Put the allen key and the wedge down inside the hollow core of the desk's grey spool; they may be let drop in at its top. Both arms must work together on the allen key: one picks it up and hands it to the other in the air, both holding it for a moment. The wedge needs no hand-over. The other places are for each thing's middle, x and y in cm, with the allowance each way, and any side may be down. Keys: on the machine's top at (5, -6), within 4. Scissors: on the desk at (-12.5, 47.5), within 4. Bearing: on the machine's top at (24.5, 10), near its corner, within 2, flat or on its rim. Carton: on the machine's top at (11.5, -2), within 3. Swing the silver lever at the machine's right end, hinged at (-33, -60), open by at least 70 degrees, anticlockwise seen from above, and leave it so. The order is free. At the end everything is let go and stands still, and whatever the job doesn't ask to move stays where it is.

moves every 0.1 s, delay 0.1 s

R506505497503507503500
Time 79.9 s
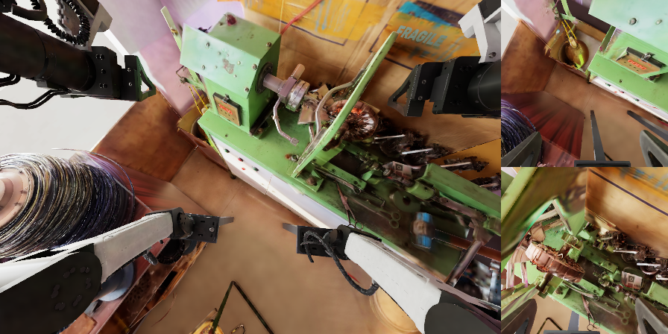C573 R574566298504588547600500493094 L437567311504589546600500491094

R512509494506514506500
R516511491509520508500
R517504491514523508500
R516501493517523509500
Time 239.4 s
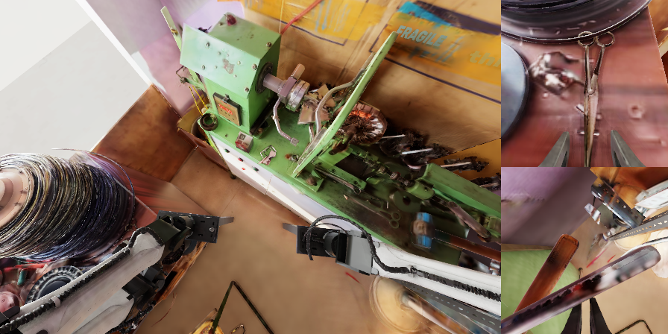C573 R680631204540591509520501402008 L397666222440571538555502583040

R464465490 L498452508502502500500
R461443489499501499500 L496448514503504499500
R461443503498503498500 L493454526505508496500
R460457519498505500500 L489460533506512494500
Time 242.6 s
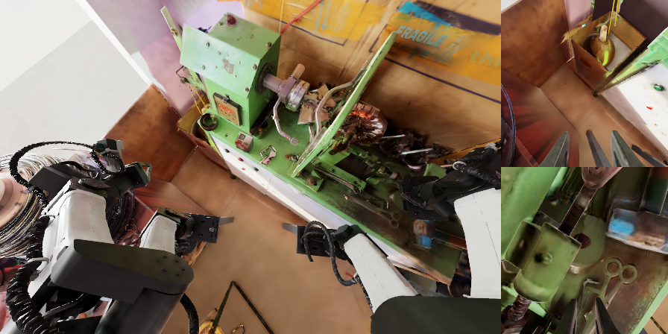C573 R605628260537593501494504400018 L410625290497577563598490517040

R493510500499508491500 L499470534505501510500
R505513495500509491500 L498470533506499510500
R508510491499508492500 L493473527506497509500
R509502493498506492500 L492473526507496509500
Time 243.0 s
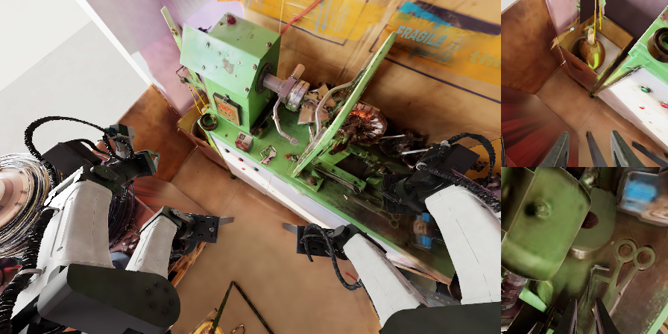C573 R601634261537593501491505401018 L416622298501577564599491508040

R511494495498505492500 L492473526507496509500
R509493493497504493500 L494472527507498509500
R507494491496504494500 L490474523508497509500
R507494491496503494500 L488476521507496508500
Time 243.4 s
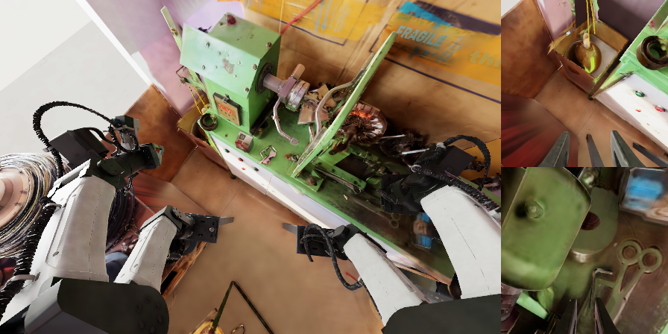C573 R602634262539592502489507401018 L419621302502577564599492507040

R506494491495503494500 L489477520507496508500
R506494490495503494500 L491477521507497508500
R506494490495503494500 L490475521508497508500
R506494490495503495500 L489475521508497508500
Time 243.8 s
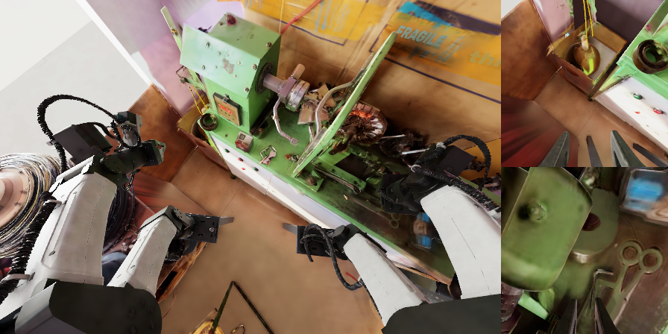C573 R602634262540592502489507401018 L421620304502576564600493505040

R506494490495503495500 L490475521508497508500
R506494490495503495500 L490475522508497508500
R506494490495503495500 L489476520508497508500
R506494490495503495500 L487476518508496508500
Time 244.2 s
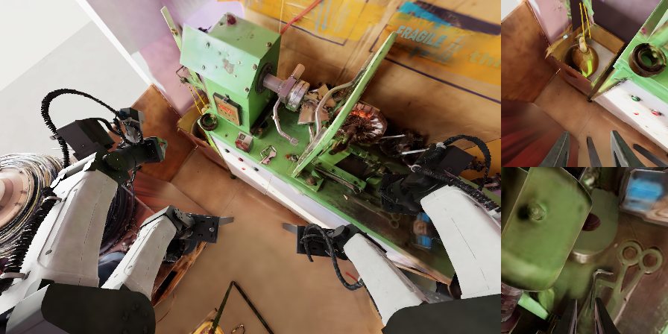C573 R602634262540592502489507401018 L422619306503576565600493504040

R505495491496503495500 L486477515508496507500
R503495492497503496500 L486477515508496507500
R502496495498502497500 L486477515508496507500
R500497496 L486477515508496507500
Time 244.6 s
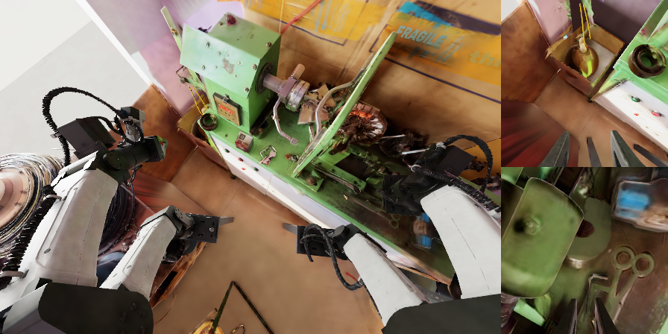C573 R604633261543590499487505401018 L422619307503576565600493504040

R500497497 L486477515508496507500
R500497497 L486477515508496507500
R499497497 L486477515508496507500
R499498497 L488480513507497507500
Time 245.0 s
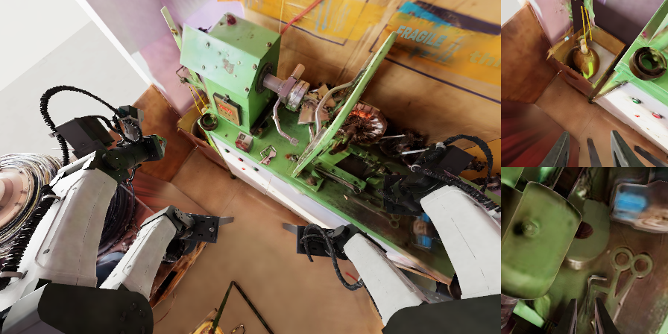C573 R604633261543590499487505401018 L420617308500574567600495505040

R499498497 L492487508504498505500
R499497497 L496494503502499503500
R499498497 L498496501
R499498497 L499497501
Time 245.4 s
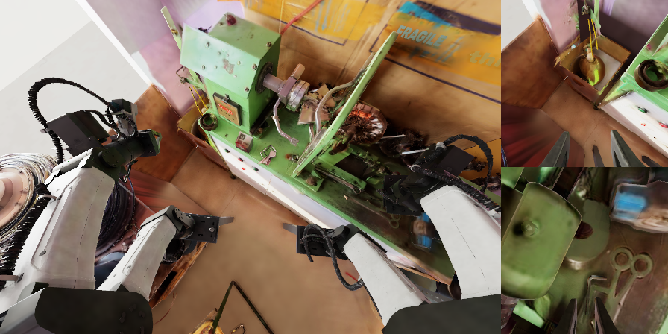C573 R604633261544590499487505401018 L419615310497572569600498507040

R499498497 L499497501
R499498497 L499497501
R499498497 L499497501
R499498498 L499497501
R499498498 L499497501
R499498498 L500497501
R500498498 L500497501
R500498498 L500497501
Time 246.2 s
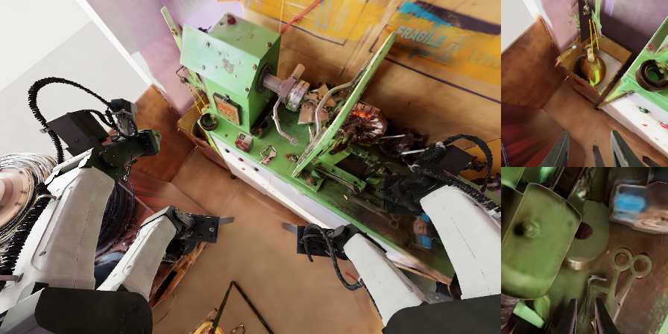C573 R604633261544590498487505401018 L419614310496572569600499507040

R500498498 L500497500
R499498498 L500497500
R501506497499501500507 L500497500
R501514496500501500507 L500497500
R501516495 L500497500
R502518498 L500498500
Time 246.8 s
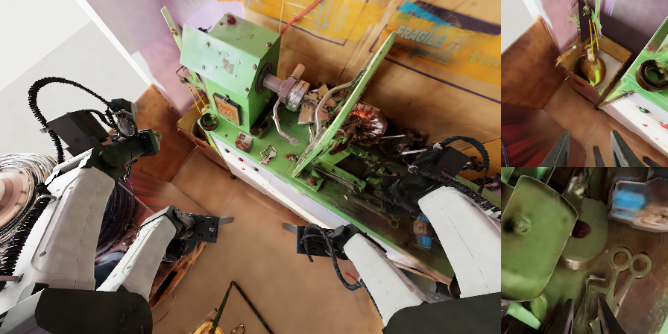C573 R603636259543590497487503401024 L419614310496572569600499507040

R505514502
R506513503
R506511502
R505510501
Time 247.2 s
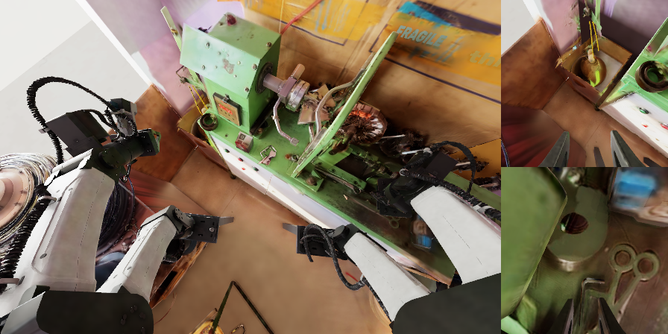C573 R603640259543590497486503401024 L419614310496572569600499507040

R504510501
R504509501
R503509501
R503508501
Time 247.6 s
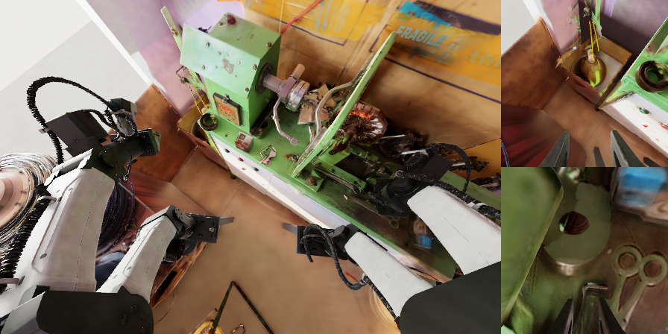C573 R604642260543590497486504401024 L419614310496572569600499507040

R502507500
R502505500
R501505499
R501505498
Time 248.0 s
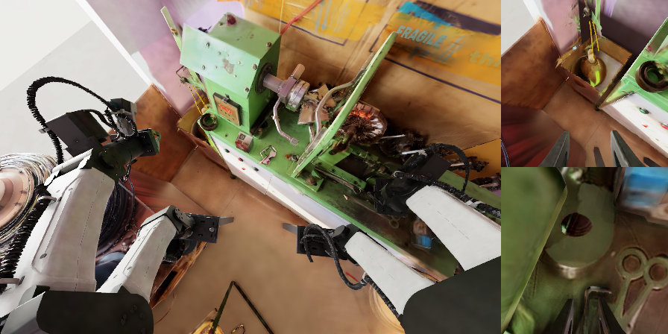C573 R604643260544590498486505401024 L419614310496572569600499507040

R500505498
R500505498
R500505498
R500505498
R500505498
R500505498
R499505497
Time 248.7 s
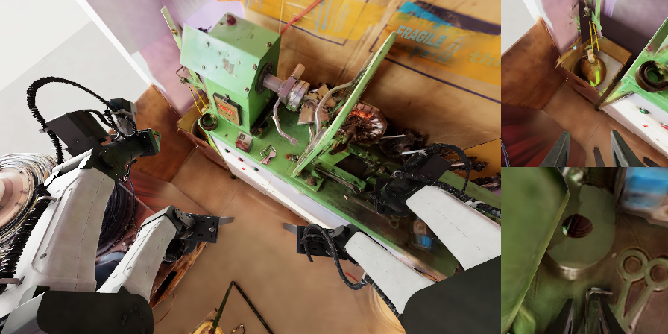C573 R605642260545589498486505401024 L419614310496572569600499507040

R498505497
R497505497
R496505497
R496505497
R496505497499500502494
R496505497498500502494
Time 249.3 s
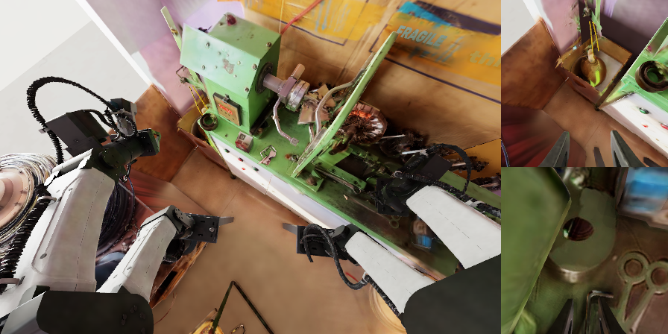C573 R605642260546589498486505401023 L419614310496572569600499507040

R496505497499500502488
R496505498499499502490
R496505499499499503492
R496505500500499503494
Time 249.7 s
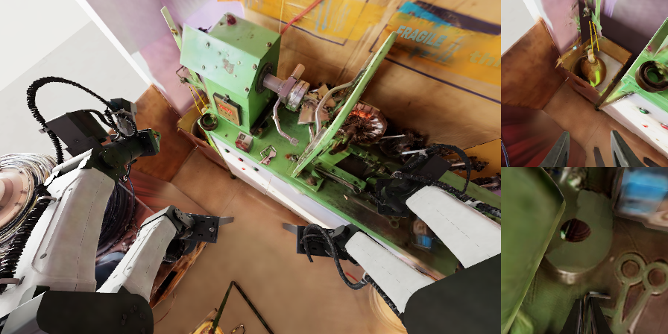C573 R606643260546589497485504401008 L419614310496572569600499507040

R495505500500499503495
R495504501500499503500
R495505500500499503500
R495504500500499503500
R495504500500499503504
R495505500500499503500
R495505501500499503500
R495505500500499503500
R495505500500499503500
R495504500500499503500
R495504501500499503500
R495505500500499503500
R495504500500499503500
R495505500500499503500
R495504500500499503500
R495504500500499503500
R495504501500499503500
R494498500500499503500 L515501500502504499500
R493491499500499503500 L530503499503508498500
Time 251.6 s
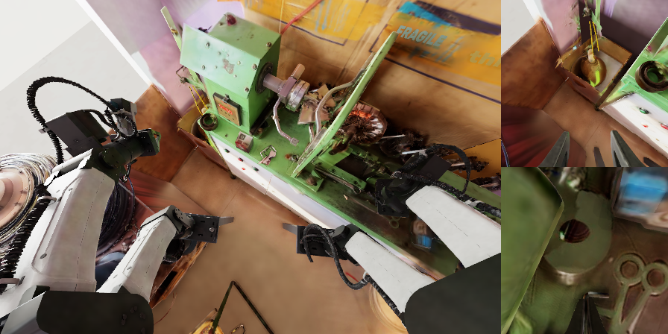C573 R606643259546588497485504401004 L419614311496572570600499507040

R492485498501499503500 L543506498504512497500
R493485500501499503500 L532512495501509496500
R492480504502498504500 L532514493499509495500
R489477506502497506500 L536513493500510495500
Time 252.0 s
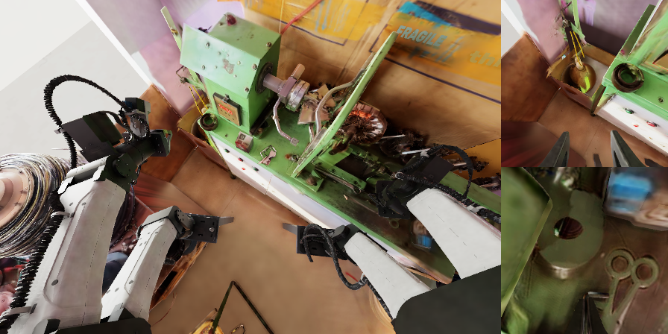C573 R604640258545589495485502401004 L429612311504568574600499495040

R485473506502497507500 L547513491501513495500
R486478506502497506500 L534512492500509495500
R479479506501496510500 L531511491500509495500
R472478505501495514500 L533512491500510495500
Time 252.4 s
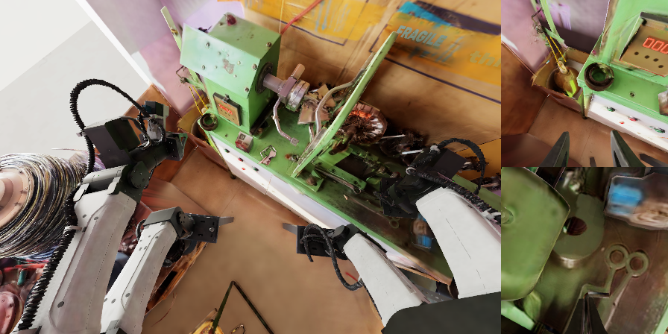C573 R602635259542591496488502401004 L441613310515565575598497483040

R467472508502494516500 L543513488500513495500
R473477506502496513500 L532511490499509496500
R469478503501496514500 L530510490499508496495
R465477500500495516500 L531510489499509496495
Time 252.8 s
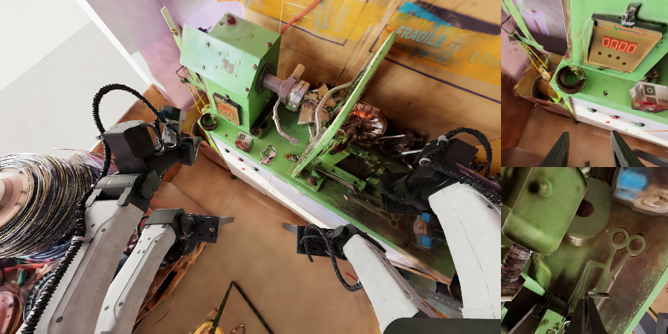C573 R597629261533594498493501400004 L453613307528562573595494469039

R461471502501494517500 L539512485500512496500
R469475502502496513500 L526511489499508497500
R470478499501497513500 L525510489499507497500
R469479496500497514500 L528509488500509497500
